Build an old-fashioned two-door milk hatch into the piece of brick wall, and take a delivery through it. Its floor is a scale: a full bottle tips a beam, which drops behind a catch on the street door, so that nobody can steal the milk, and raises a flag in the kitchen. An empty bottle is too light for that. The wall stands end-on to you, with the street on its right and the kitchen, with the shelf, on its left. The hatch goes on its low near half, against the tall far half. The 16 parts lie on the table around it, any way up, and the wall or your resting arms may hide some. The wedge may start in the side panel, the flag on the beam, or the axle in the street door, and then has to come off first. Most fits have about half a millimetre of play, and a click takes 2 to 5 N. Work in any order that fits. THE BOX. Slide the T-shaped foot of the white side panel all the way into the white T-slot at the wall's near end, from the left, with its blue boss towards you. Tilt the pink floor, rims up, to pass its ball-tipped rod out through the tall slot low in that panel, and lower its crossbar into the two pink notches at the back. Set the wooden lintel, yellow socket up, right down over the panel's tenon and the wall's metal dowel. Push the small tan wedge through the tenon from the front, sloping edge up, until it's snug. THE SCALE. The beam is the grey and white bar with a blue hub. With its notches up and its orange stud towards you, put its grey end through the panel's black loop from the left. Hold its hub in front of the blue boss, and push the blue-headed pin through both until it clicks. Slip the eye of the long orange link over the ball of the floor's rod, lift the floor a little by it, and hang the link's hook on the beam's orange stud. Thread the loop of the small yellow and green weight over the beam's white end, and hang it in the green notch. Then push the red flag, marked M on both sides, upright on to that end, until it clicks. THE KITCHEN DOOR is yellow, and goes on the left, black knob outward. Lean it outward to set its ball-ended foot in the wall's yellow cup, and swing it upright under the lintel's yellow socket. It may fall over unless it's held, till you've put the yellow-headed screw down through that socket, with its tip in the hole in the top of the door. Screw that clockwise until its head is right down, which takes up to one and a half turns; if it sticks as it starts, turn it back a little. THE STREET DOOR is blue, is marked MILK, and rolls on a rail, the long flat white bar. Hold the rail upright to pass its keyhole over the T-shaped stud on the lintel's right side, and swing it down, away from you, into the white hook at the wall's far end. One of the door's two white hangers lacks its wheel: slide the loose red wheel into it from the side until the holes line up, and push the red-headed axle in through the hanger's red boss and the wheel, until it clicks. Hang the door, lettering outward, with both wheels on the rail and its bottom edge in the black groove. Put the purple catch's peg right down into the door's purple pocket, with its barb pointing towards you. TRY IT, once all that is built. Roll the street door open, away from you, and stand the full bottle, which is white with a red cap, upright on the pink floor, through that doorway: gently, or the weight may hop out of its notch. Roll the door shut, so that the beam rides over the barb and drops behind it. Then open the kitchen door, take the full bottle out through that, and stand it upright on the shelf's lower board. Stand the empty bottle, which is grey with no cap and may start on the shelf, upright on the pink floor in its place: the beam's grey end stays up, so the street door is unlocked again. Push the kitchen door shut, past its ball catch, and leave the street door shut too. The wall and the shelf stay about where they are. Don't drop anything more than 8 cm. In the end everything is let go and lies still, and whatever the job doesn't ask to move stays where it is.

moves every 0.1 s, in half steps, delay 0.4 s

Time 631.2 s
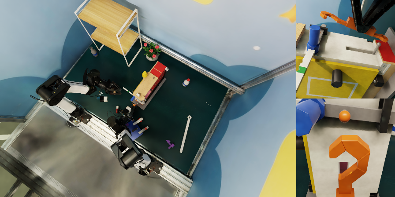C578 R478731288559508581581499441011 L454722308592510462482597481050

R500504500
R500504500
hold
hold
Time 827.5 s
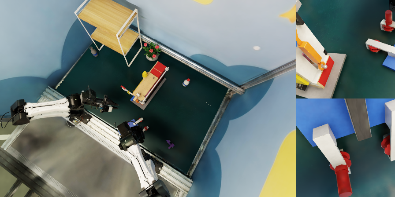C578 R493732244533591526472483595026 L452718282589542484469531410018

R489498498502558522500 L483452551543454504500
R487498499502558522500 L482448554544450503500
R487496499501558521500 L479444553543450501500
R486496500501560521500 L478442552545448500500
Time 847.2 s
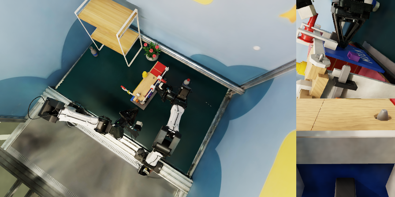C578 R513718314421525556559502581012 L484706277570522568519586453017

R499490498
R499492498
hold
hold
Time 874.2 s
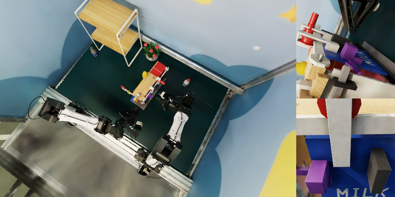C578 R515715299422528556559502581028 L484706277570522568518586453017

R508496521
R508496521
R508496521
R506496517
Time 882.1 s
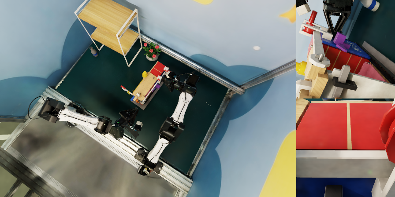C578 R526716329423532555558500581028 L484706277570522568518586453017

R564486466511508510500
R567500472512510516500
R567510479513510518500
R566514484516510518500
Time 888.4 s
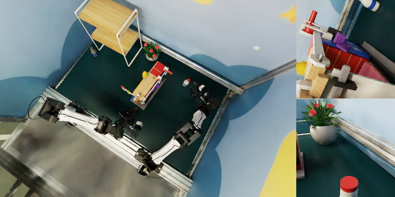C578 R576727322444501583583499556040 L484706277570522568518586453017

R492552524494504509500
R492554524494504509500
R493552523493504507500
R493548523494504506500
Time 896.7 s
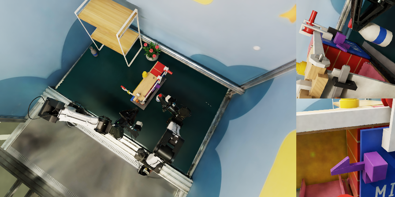C578 R518717300432503573573506568020 L484706277570522568518586453017

R482498490507504493490
R482498490506504494490
R489496493508504495490
R493502497507504496490
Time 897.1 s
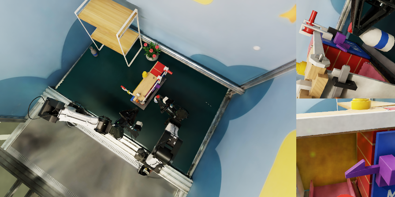C578 R515717298431503572572505569020 L484706277570522568518586453017

R499506498507504496490
R499506498504506495490
R499508498504506495490
R499508498505506497490
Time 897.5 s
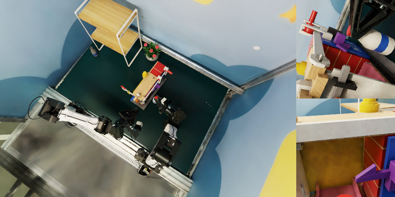C578 R512716296430503572572504570020 L484706277570522568518586453017

R500504500505504497490
R501500502505502497490
hold
R498504501
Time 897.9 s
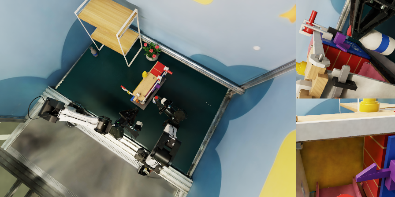C578 R512716296431503572572504569020 L484706277570522568518586453017

R498504501
R500506500
R500506500
R502506499
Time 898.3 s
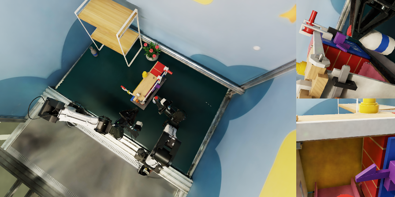C578 R512716296432502573573501568020 L484706277570522568518586453017

R502506499
R502506499
R502506499
R500506500
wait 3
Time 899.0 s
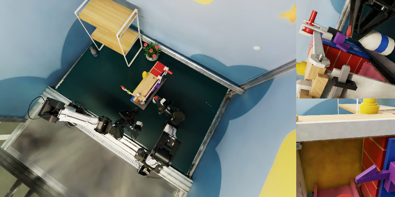C578 R512716296432502573573501568020 L484706277570522568518586453017

hold
R486498516502504499490
R473498532502506499490
R456498542502506499490
R451500545
R470498535
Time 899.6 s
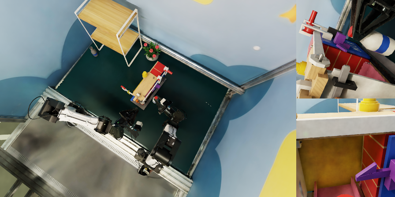C578 R512716296432502573573501568020 L484706277570522568518586453017

R479494534502506499490
R482490535503506498490
R485488533
R482490531504502500490
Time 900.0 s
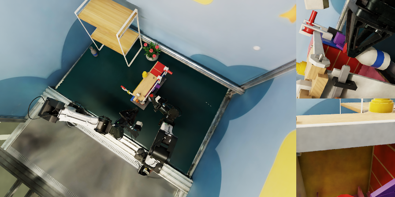C578 R504718301432503573573502568020 L484706277570522568518586453017

R484490527
R486488526
R486486523504500500490
R490486521
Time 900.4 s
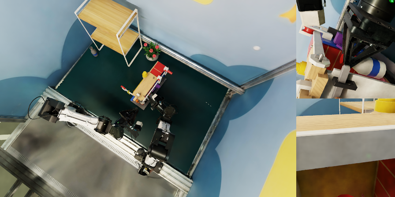C578 R500718304433503574574502567020 L484706277570522568518586453017

R490488521
R488488519
R486490519
R489490516
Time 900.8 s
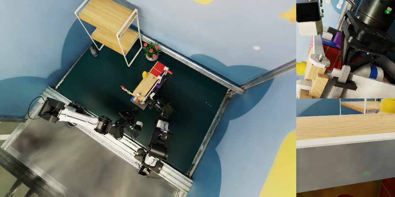C578 R497719306432503574574501568020 L484706277570522568518586453017

R495490515
R500490514
R501488513
R500488512
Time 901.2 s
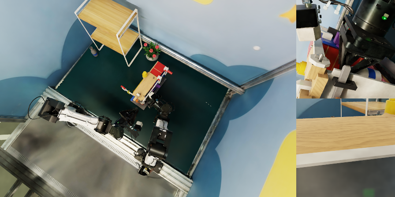C578 R495719307432503573573501568020 L484706277570522568518586453017

R500488512
R499490510
R500492507
R499496503
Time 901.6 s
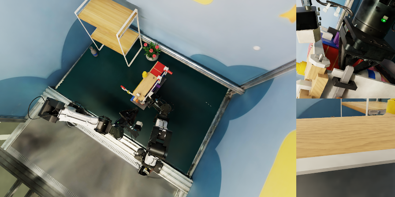C578 R495719307432503573574501568020 L484706277570522568518586453017

hold
hold
hold
R503500501
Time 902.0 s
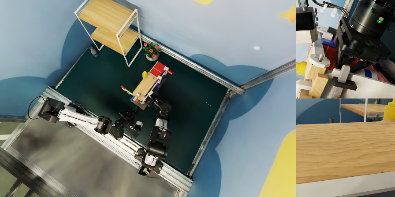C578 R495718308432502574574499568020 L484706277570522568518586453017

R507500500
R506502501
R506504501
R504504500
R503504498
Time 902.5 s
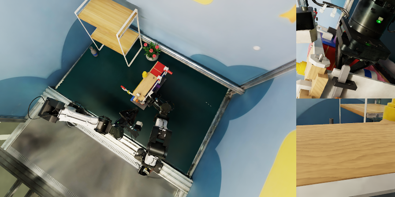C578 R495718309433502574574500567020 L484706277570522568518586453017

R503502498
R503504498
R503504498
R503504498
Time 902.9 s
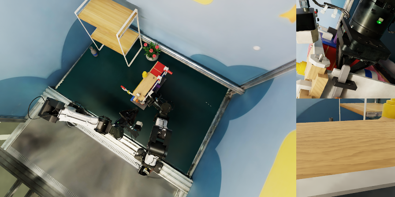C578 R495718309433502574574501567020 L484706277570522568518586453017

R503504498
R503504498
R502502496
R502502496
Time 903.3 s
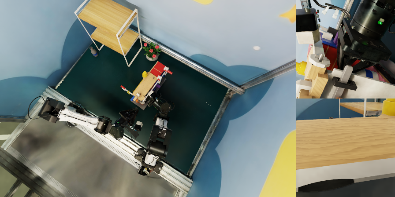C578 R495719309433502574574501567020 L484706277570522568518586453017

R502502496
R501502497
R501502497
hold
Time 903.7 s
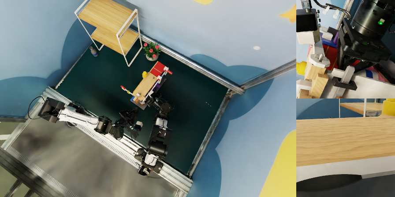C578 R495719309433502574574501567020 L484706277570522568518586453017

hold
hold
R499504498
R499506498
R499506498
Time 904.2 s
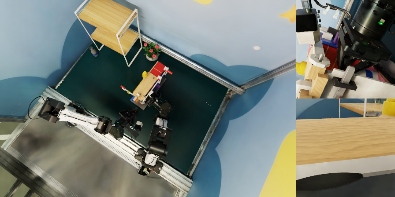C578 R495719309432502574574500568020 L484706277570522568518586453017

R501506497
R501506497
R501506497
R502506499
R502506499
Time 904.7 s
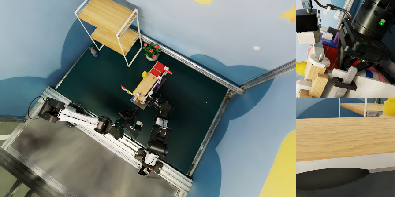C578 R495719309432502574574500568020 L484706277570522568518586453017

R502506499
R502506499
R500506500
R500506500
R502506499
R502506499
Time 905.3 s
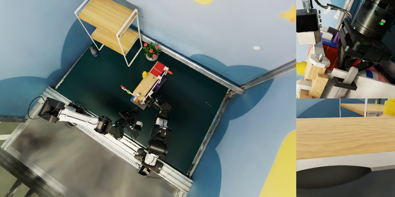C578 R495719309432501573573499568020 L484706277570522568518586453017

R500506500
R500504500
R500504500
R499506498
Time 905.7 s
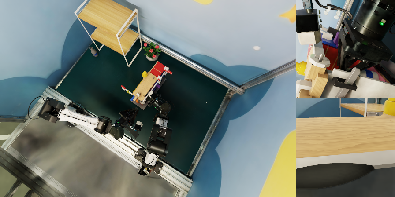C578 R495719309432501573573499568020 L484706277570522568518586453017

R499504498
R499504498
R499504498
R499504498
R499504498
R499504498
R499504498
R499504498
R500500500500500500490
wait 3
R500500500500500500514
R500500500500500500510
R500500500500500500508
R501496502
R501494502
R501494502
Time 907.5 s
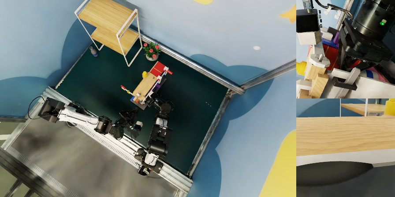C578 R495719309432501573573499568020 L484706277570522568518586453017

R501494502
R501494502
R501494502
R501494502
R501494502
R501494502
R499496503
R499496503
hold
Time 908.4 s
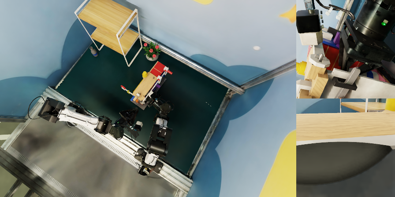C578 R495720308432502573573500568030 L484706277570522568518586453017

hold
hold
hold
hold
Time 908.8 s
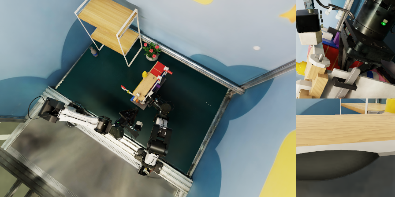C578 R495720308432502573573499568030 L484706277570522568518586453017

R507500489
R512498478500496500500
R519498467
R519498459500494500500
R524498449
R528492447
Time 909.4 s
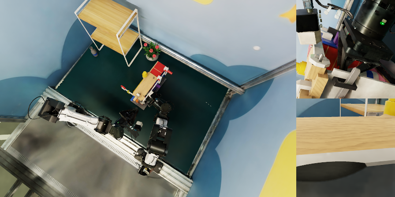C578 R495719309432501574574498568030 L484706277570522568518586453017

R526486448
R517482456
R510482463502496499500
R508484469
